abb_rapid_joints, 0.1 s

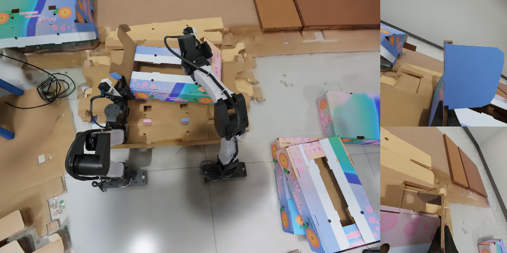R joints 19 107 90 -19 49 -22, 514 -185 256, 75 -53 -39, -12 -69 71, 3. L joints -7 84 19 74 -2 -24, 389 192 232, 98 -7 16, -13 -90 41, 3. Camera -151 -29 1017, 36 -6 -93, -8 -100 3
T_ROB_R: MoveAbsJ [19.4,107.0,89.6,-18.6,49.1,-22.0], vmax, fine, tool0;
T_ROB_R: g_MoveTo 2.8;
T_ROB_L: MoveAbsJ [-6.6,84.2,18.7,74.3,-2.2,-24.1], vmax, fine, tool0;
T_ROB_L: g_MoveTo 3.1;

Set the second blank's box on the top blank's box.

T_ROB_R: MoveAbsJ [19.5,107.2,89.9,-18.2,49.7,-21.8], vmax, fine, tool0;
T_ROB_R: g_MoveTo 0.0;
T_ROB_L: MoveAbsJ [-6.6,84.2,18.7,74.3,-2.3,-24.1], vmax, fine, tool0;
T_ROB_L: g_MoveTo 0.0;
